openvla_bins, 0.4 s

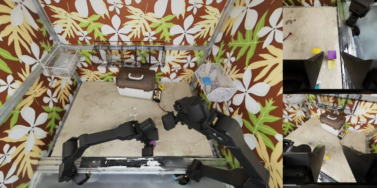R 151 81 568, -34 -15 93, 90 -33 28, 47. L 72 288 714, 57 52 64, -1 78 -63, 48. Camera 881, 0 -63 -78

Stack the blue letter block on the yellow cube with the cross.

128 128 128 128 128 128 138 84 103 169 130 114 121 140
